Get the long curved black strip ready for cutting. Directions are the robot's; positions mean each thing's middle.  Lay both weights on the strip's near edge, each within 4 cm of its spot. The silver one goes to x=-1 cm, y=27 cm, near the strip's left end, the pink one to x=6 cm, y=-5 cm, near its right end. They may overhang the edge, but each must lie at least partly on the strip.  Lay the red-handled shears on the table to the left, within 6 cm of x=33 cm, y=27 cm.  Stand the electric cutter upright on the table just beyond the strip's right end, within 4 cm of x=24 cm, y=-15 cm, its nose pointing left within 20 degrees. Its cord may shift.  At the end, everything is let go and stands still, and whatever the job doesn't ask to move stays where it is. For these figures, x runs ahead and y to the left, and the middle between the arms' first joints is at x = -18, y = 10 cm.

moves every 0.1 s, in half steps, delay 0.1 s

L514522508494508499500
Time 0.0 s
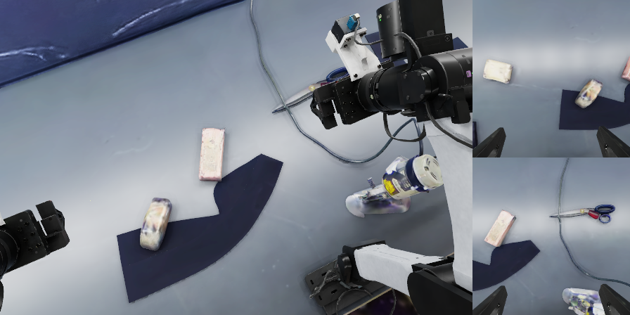C568 R544623332477586546591502542094 L420627274482589542591500541095

L527544517488516498500
L541564522480524499500
L545570526478528499500
L539566525479526500500
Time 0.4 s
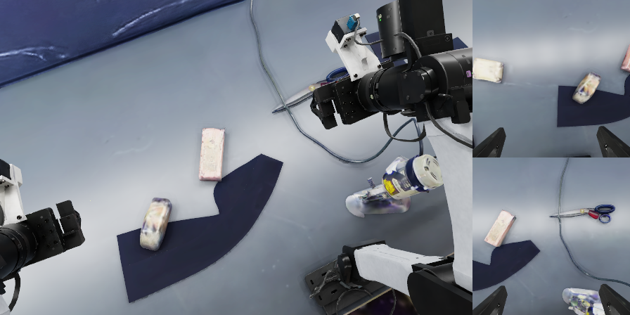C568 R544623332477586546591502542094 L425634276487592537594500533095

L536568526479526500500
L536570526479526500500
L536566526479526500500
L539568525478528499500
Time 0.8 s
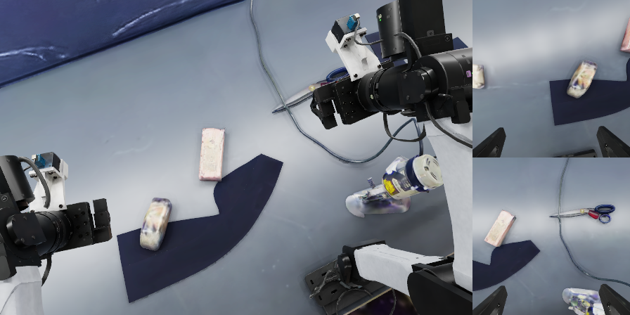C568 R544623332477586546591502542094 L432645280493596528598501519095

L539570525477528501500
L538568522478528499500
L541570522478528499500
L539568521478528499500
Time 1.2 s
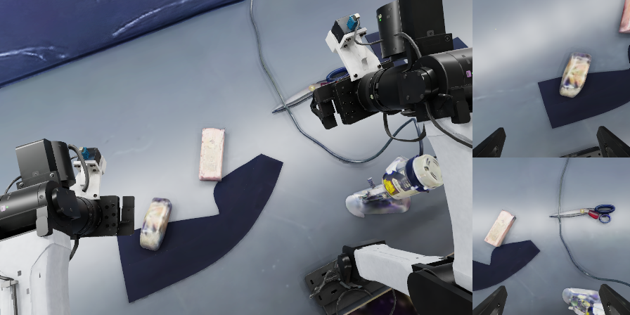C568 R544623332477586546591502542094 L439656285498598517600501504095

L540566519479526500500
L527548510484518500500
L521540507486516501500
L518532505487514500500
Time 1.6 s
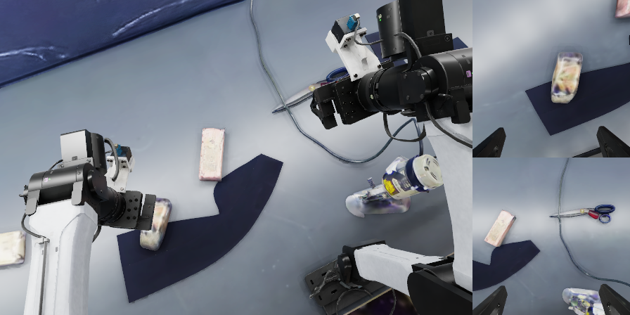C568 R544623332477586546591502542094 L445665289500600509600501492095

L520534504487514500500
L520532501487514500500
L516526500488512501500
L514524496488510501500
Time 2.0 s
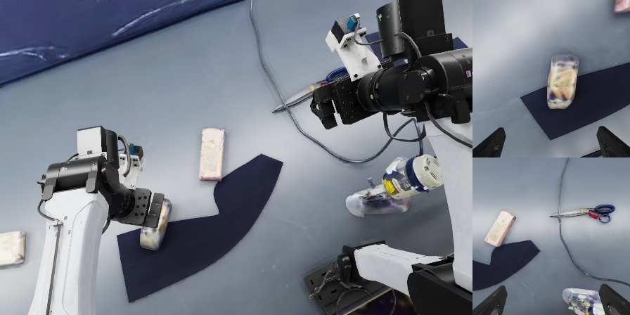C568 R544623332477586546591502542094 L448670291501600505599500487095

L512522495487510500500
L510522494487508500500
L512520495489508499500
L511514497491508500500
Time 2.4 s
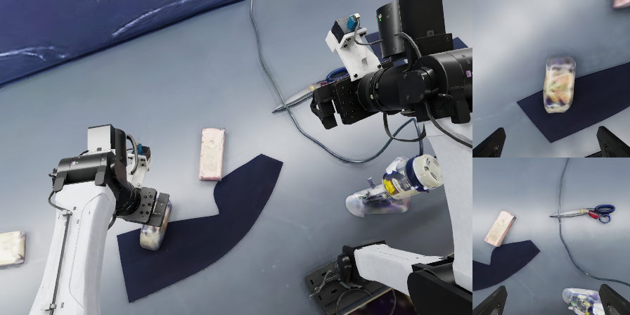C568 R544623332477586546591502542094 L449673292501600502599499483095

L507508495493506501500
L506506492493506501500
L503504490493504501500
L503504490494504499500
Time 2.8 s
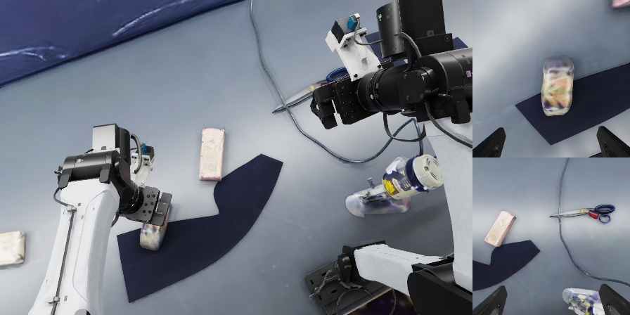C568 R544623332477586546591502542094 L450674293501600501598499481095

L503504490494504499500
L503504490494502499500
L503504490494502499500
L503502490494502499500
L502500492
